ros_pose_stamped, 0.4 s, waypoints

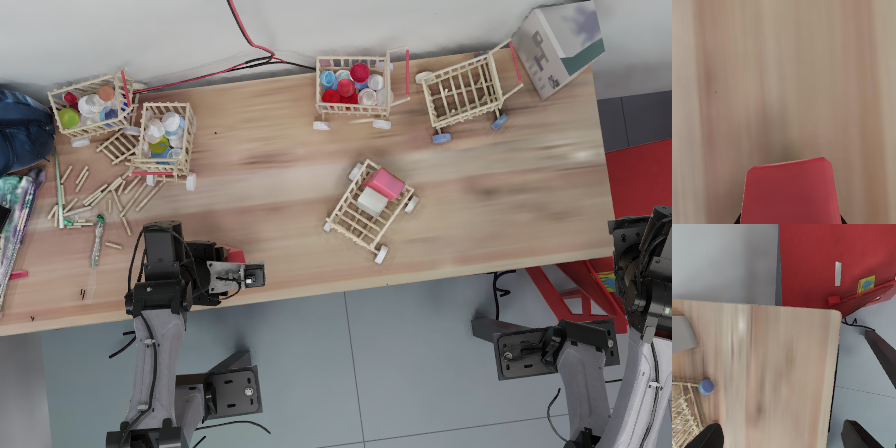R 164 -389 227, 33 -24 -91, -95 -7 -32, 68. L 222 232 57, 20 -42 -88, -97 7 -25, 33. Camera 162 63 1474, 7 -2 -100, -13 -99 1
right_pose: {position: {x: 0.1644, y: -0.3891, z: 0.2270}, orientation: {x: -0.701, y: 0.683, z: -0.204, w: 0.029}}
right_gripper: {position: 0.0684}
left_pose: {position: {x: 0.2220, y: 0.2319, z: 0.0567}, orientation: {x: 0.643, y: -0.727, z: 0.233, w: 0.066}}
left_gripper: {position: 0.0333}

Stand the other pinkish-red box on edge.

right_gripper: {position: 0.0691}
left_pose: {position: {x: 0.2339, y: 0.2175, z: 0.0766}, orientation: {x: 0.628, y: -0.647, z: 0.400, w: 0.164}}
left_gripper: {position: 0.0310}
